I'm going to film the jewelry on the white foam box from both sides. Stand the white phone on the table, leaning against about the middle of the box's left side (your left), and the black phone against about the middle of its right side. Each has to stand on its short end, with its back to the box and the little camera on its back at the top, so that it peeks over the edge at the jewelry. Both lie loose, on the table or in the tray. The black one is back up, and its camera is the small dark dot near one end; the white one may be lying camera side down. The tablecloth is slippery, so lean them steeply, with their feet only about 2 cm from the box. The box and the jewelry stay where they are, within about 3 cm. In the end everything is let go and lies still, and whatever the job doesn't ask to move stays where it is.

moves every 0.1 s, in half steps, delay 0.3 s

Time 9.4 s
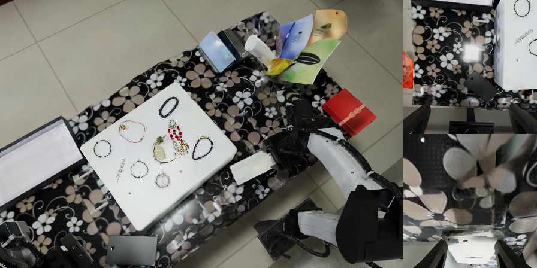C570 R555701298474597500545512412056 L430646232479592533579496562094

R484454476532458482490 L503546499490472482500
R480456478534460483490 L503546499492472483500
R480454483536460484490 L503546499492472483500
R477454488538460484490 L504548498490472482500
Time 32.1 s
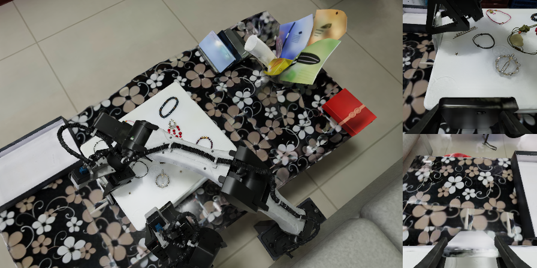C570 R432679271439560448435501576056 L473681253446550567578500562065

R514498500504502493490
R513498498504502493490
R513498498503502492490
R513498498503502492490
R513498498503502495490
R512498500503502495490
R513498498503502492490
R513498498503502492490
R513498498503502492490
R512498500503502495490
R512496500503502495490
R512496500503502495490 L502502501498500499529
R513494498503502492490 L502502501498500499529
R513494498503502492490 L502500501498500499525
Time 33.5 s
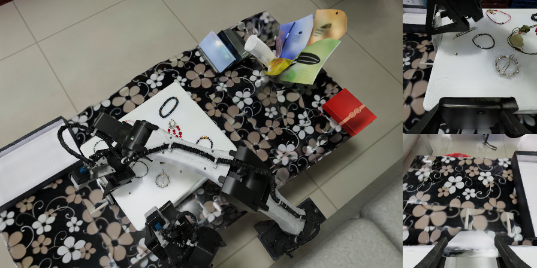C570 R433679271439560448435500576056 L473681254446550567578500562065

R512494500501502494490 L503498499
R512492500503502495490 L504498498
R512492500503502495490 L504498498
R512494500503502495490 L504498498
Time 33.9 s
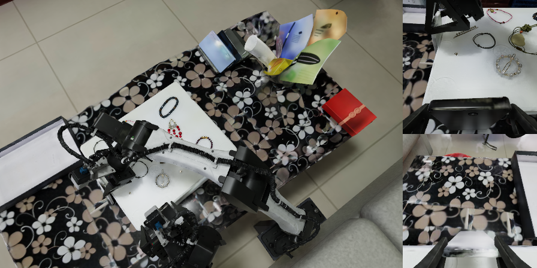C570 R433679271439560448435500576056 L473682254445550567578501563093

R512494500503502495490 L504498498
R512494500501502494490 L504498498
R512494500503502492490 L504498498
R512494500503502492490 L504498498
R512494500503502495490 L501498498
R512492500503502495490
R512492500503502495490
R512494500501502494490 L501496498
R512494500501502494490 L501496498
R512494500501502494490 L501496498
R512494500503502495490
R512492500503502495490
R512492500503502495490
R512492500503502495490
R512492500503504495490
R510494499503504495490
R510494499503504495490
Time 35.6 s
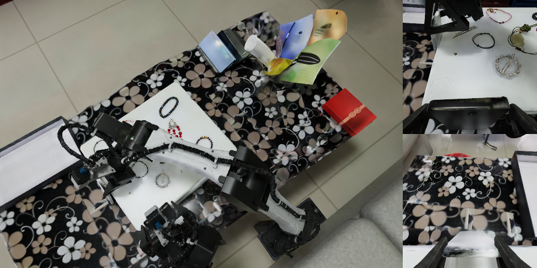C570 R433679271439560448435500576056 L473682254446551567578501563093

R509494501501504494490
R512494500501504494490
R510494499501502494490
R509494501503502495490
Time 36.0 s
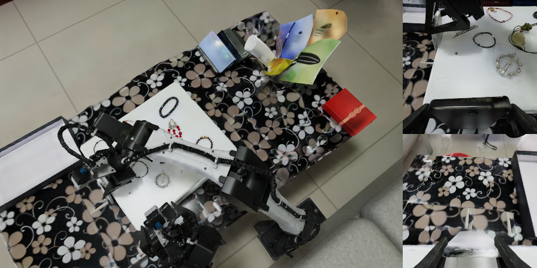C570 R433679271440560448435500576056 L473682254446551566578502563093

R509494501503504495490
R509492501503504495490
R509492501503502495490
R509494501503502495539
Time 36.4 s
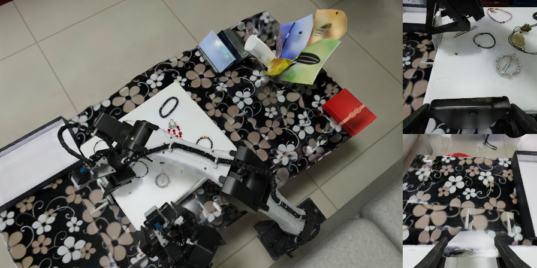C570 R433679271440560448435500576056 L473681254446551567578501563093

R509492501503504495539
R509492501503504495531
R506490501
R504490500
R504488500
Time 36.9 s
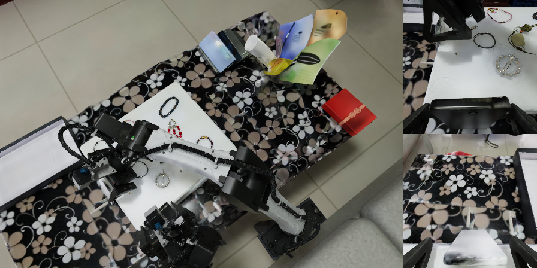C570 R434679271441561448435502576093 L473681254446551567578501563093

R504488500
R514474511
R523458519502506497500
R543442534501516494500
R559426546503526492500
R558426543504526493500
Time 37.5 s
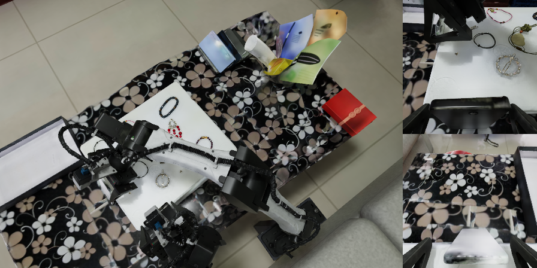C570 R434680271441562448435503576094 L473681254446551567578501563093

R567444539502534489500
R574468536499540483500
R564490530497536482500
R558484539501540487500
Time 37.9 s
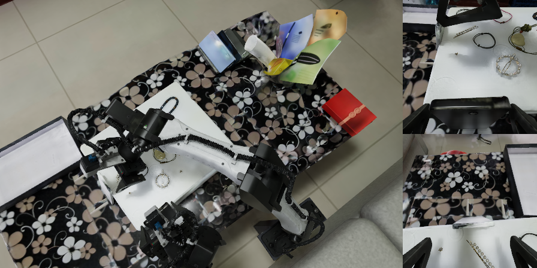C570 R442670277438564454443503582094 L473681254446551567578501563093

R564480542502542489500
R558480536503538492500
R556472542506540494500
R558472543508542495500
